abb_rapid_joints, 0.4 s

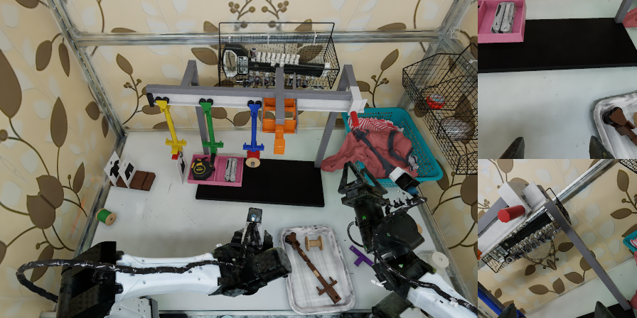R joints 30 41 23 28 28 33, 295 -229 319, 99 3 15, 11 -78 -62, 60. L joints -76 83 51 -28 -50 -54, 206 22 154, 82 -13 -56, -15 -99 2, 51. Camera -115 49 881, 62 2 -78, 0 -100 -2
T_ROB_R: MoveAbsJ [30.4,41.0,22.8,28.0,28.4,33.0], vmax, fine, tool0;
T_ROB_R: g_MoveTo 60.2;
T_ROB_L: MoveAbsJ [-75.7,83.3,50.6,-28.0,-49.8,-54.0], vmax, fine, tool0;
T_ROB_L: g_MoveTo 51.4;

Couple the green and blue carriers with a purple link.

T_ROB_R: MoveAbsJ [2.6,25.2,29.0,5.8,5.9,2.5], vmax, fine, tool0;
T_ROB_R: g_MoveTo 60.3;
T_ROB_L: MoveAbsJ [-86.9,89.6,50.4,-47.2,-32.2,-81.7], vmax, fine, tool0;
T_ROB_L: g_MoveTo 50.4;
